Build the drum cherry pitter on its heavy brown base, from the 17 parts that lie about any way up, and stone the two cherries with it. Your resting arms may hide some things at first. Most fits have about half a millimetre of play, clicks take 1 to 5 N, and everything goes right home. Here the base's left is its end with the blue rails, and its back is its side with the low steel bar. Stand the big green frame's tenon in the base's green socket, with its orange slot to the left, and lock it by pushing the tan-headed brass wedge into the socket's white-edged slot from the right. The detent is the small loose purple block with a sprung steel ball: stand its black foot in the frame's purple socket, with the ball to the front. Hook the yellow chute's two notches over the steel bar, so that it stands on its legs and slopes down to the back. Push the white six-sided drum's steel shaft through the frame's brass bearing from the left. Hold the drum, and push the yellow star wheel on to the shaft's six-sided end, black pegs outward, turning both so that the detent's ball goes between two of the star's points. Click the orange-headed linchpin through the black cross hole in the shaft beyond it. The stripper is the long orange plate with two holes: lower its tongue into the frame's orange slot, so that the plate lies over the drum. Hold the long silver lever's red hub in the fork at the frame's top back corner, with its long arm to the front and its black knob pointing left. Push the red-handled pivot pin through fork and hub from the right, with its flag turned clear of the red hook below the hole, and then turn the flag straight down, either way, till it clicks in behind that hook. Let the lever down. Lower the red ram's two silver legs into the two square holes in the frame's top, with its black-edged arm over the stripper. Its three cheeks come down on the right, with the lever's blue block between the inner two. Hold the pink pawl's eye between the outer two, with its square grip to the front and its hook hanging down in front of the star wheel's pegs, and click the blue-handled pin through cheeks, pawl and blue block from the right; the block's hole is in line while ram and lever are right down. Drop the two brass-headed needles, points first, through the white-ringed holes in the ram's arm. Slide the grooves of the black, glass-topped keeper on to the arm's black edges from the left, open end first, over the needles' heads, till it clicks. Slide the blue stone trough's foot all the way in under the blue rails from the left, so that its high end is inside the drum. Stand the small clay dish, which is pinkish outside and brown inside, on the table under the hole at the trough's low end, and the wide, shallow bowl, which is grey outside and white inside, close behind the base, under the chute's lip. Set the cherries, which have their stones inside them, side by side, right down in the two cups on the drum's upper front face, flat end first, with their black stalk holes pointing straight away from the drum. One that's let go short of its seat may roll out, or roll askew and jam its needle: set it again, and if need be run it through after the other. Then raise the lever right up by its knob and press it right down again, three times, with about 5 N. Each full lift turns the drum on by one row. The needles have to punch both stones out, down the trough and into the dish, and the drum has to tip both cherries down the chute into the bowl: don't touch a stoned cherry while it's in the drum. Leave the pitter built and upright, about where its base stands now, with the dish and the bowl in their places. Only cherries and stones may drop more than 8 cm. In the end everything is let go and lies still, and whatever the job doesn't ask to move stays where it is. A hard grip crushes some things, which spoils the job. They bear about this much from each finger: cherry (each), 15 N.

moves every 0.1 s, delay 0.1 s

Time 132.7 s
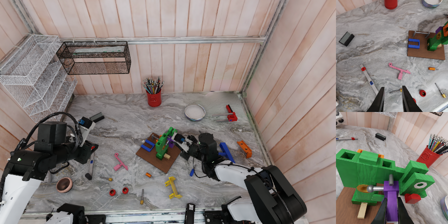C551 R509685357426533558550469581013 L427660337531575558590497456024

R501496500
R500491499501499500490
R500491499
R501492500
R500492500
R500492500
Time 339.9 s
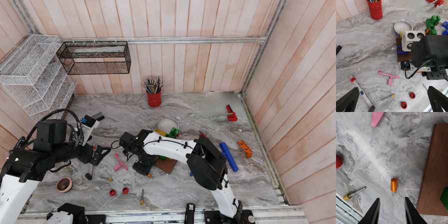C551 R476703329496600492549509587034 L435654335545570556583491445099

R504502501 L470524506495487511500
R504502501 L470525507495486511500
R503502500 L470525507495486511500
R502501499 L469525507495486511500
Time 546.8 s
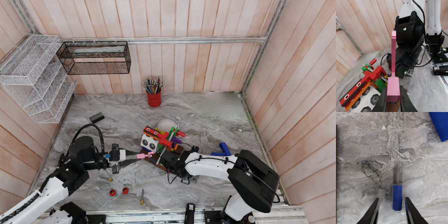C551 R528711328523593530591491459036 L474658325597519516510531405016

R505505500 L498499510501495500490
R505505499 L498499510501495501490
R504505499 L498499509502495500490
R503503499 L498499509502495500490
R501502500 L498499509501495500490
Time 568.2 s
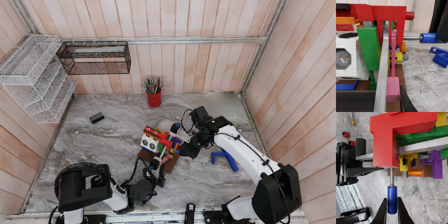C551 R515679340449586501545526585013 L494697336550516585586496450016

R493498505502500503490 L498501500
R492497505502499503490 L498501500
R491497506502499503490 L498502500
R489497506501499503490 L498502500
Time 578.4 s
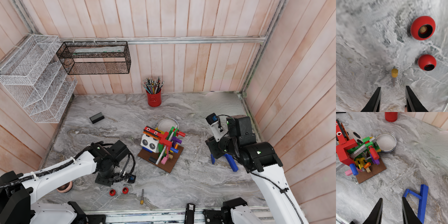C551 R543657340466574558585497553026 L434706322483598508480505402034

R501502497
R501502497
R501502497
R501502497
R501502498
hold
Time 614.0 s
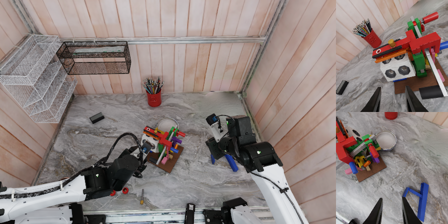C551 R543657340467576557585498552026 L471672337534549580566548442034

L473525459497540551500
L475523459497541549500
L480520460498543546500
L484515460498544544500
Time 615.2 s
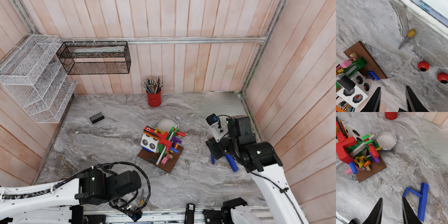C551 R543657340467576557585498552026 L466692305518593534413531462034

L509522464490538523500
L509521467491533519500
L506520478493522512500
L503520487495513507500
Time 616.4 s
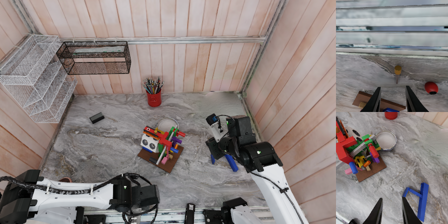C551 R543657340467576557585498552026 L473705296508597521400509497034

L489502495497500504500
L489502495497500504500
L489502495497500504500
L489502495497500504500
L490501495498500504500
L492500497498499503500
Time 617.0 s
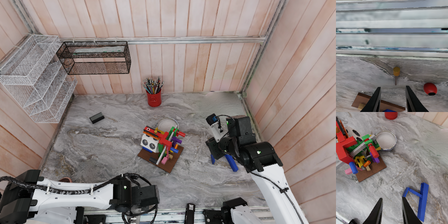C551 R543657340467576557585498552026 L472706295506598520400507498034

L494499498
L496499499
L497499499
L497499499
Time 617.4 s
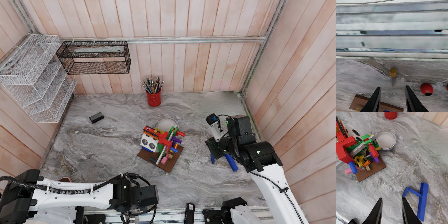C551 R543657340467576557585498552026 L471706295505598519400506498034

L497499500
L497499500
L497499500
L497499500
L497499500
L498499500
L499499500
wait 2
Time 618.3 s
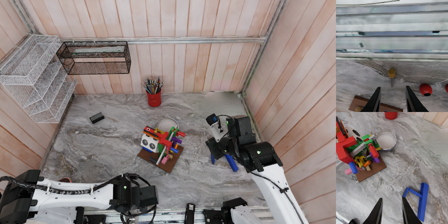C551 R543657340467576557585498552026 L470706295504598518400505498034

hold
L503507502501500499500
L506513503501500498500
L507517504
L509517505
L509516505
L509514504
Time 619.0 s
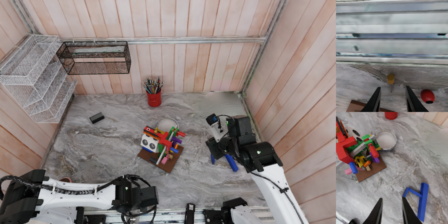C551 R543657340467576557585498552026 L471711296504598519400505497034

L507512503
L507509503
L504509503
L502510503501501500500
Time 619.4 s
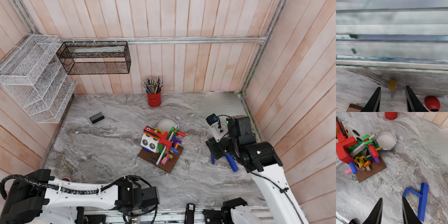C551 R543657340467576557585498552026 L472713296505598519400506496034

L500511502500501501500
L501509502
L503506502
L503504501
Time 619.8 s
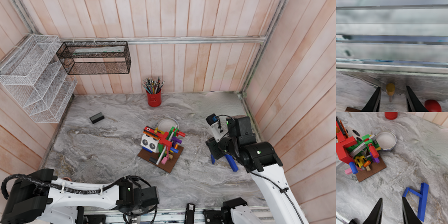C551 R543657340467576557585498552026 L471715297504598519400505496034

L503504501
L503504501
L502504501
L502503501
L502503501
L502503500
L502503500
L502503500
L502503500
L502504500
L502503500
L502502500
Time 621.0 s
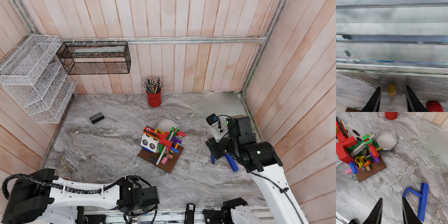C551 R543657340467576557585498552026 L471716297504598519400505496034

L502501500
hold
hold
hold
L501500500500500500465
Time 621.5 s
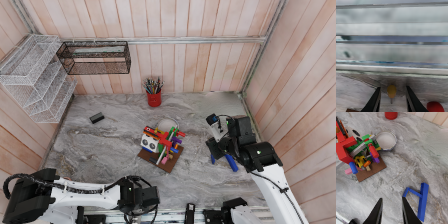C551 R543657340467576557585498552026 L471716297504598519400505497034

L501500500500500500465
L501500500500500500485
L500500500500500500488
L501500500500500500488
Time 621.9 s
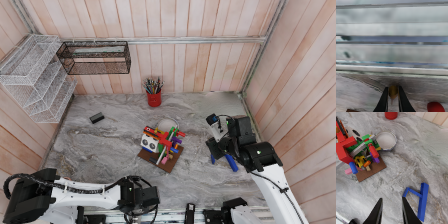C551 R543657340467576557585498552026 L471716297504598519400505497013

L500500500500500500488
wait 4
L497488500500498501490
L494475500500497502490
L497459509502488496490
L502446518505479489490
L506439532507465479490
L507437542509454473490
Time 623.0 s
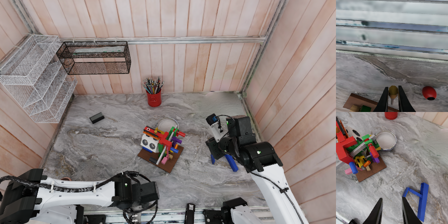C551 R543657340467576557585498552026 L473703300510597521402514483013

L507438547508449468490
L508438549507447465490
L508438549506448462490
L511437550506448460490
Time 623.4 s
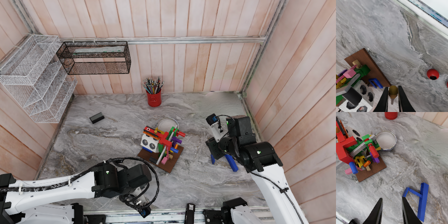C551 R543657340467576557585498552026 L473688313523591535429541442013

L512437551505449457490
L512437552505450455490
L511437552505451453490
L510435552505452450490
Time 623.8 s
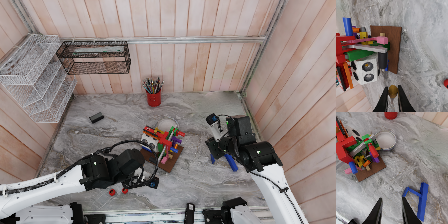C551 R543657340467576557585498552026 L474675327532580551480558421013

L510434552505453448490
L508432553506453445490
L508432553506455443490
L507433553507457442490
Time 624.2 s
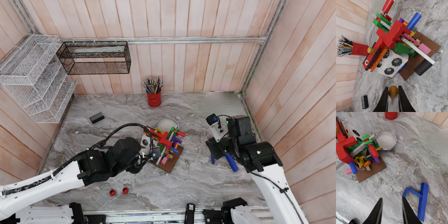C551 R543657340467576557585498552026 L475664340536565567538555426013

L506436553507459441490
L505437552507460440490
L504439549508463440490
L502440548509465440490
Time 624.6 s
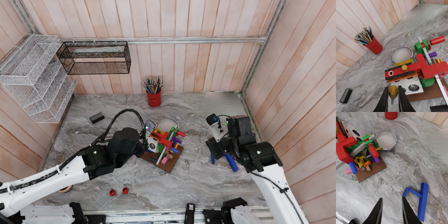C551 R543657340467576557585498552026 L476655353534547581582528450013

L500454539510472450490
L499468530509478459490
L498483518509486473490
L496497510507492484490
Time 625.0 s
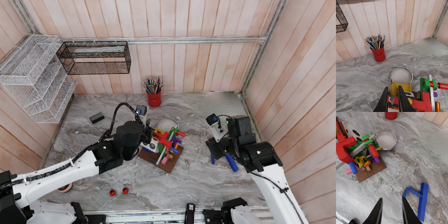C551 R543657340467576557585498552026 L478651362530532590595498469013

L494504506505494491490
L495503506504495494490
L496494506505495494490
L496489506505495493490
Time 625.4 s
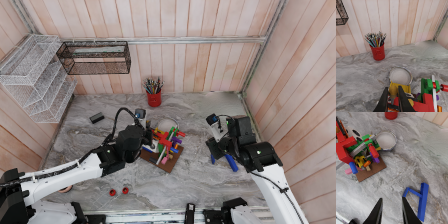C551 R543657340467576557585498552026 L478657362529532590595497470013

L495486506505495493490
L495486505505495494490
L495487505504496494490
L495487505504496495490
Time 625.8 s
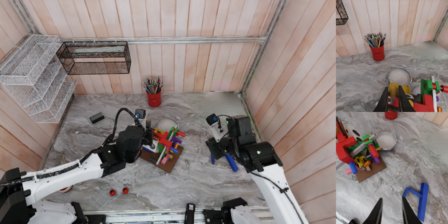C551 R543657340467576557585498552026 L478657362530531590595497470013

L495487505504496495490
L495487504504496495490
L495488504504496495490
L495487504504496495490
L496487504504496495490
L495487504504496495490
L495487504504496495490
L495488504504496495490
L495487504504496495490
L495487504504496495490
L495487504504496495490
L495488504504496495490
L495487504504496495490
L496488504504496495490
L496489503503496495490
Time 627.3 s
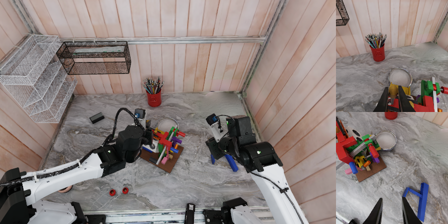C551 R543657340467576557585498552026 L478656362529530591596496471013

L496490503503496495490
L496490503503497496490
L496490503503497496490
L497490503503497496490
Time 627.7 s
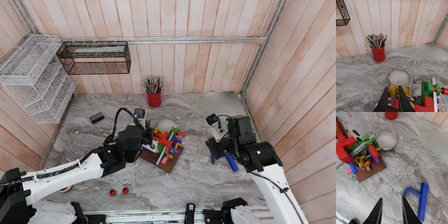C551 R543657340467576557585498552026 L477656362529530591596496471013

L497490503503497496490
L497490503503497496490
L496490503503497496490
L496490503503497496490
L497492503503497497490
L497492502503498497490
L497493502502498497490
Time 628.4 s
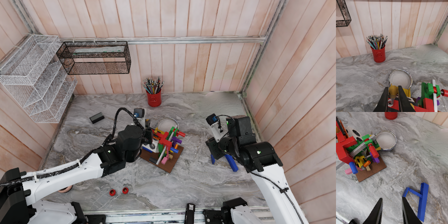C551 R543657340467576557585498552026 L477655363528529592596495472013

L497494502502498498490
L497494501502498498490
L498494501502498498490
L497494501502498498490
L498494501502498498490
L498494501502499498490
L498494501502499498490
L498494501502499498490
L498495501
L498495501
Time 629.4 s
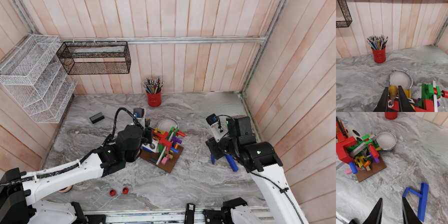C551 R543657340467576557585498552026 L477655363528528592596494472013

L498495501
L498495501
L498495501
L498495501
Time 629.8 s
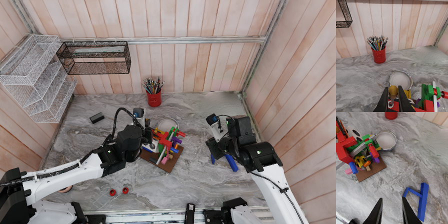C551 R543657340467576557585498552026 L477655363528527592596494473013

L498496500
L499497500
L499497500
L499498499
L499498499
L499498499
L499498499
L499497499
L499497499
L500502500499500500490
L500505500499500501490
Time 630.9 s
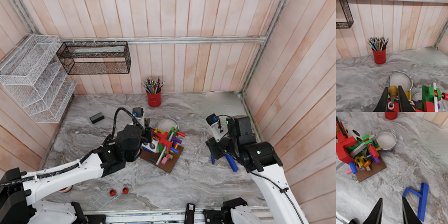C551 R543657340467576557585498552026 L477654363527527592596494473013

L500508501498500502490
L500511501498500502490
L500512501498499503490
L501515501497500503490
L502514502497500503490
